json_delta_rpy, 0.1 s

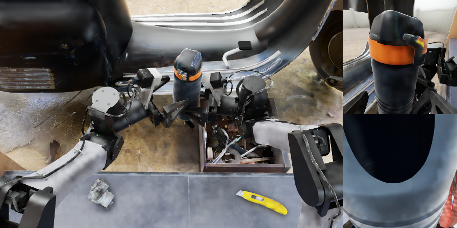R 422 -1 185, 19 98 -3, 98 -19 -5, 76. L 391 35 266, 54 -84 -1, -84 -54 3, 88. Camera -17 25 807, 53 2 -85, 2 -100 -2

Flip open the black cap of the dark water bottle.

{"right": {"position": {"x": -0.8, "y": -0.3, "z": -0.8}, "rotation": {"roll": -0.2, "pitch": 0.1, "yaw": -2.7}, "grip": 0.37}, "left": {"position": {"x": -3.3, "y": 1.6, "z": 13.2}, "rotation": {"roll": 0.8, "pitch": 0.8, "yaw": 2.2}}}
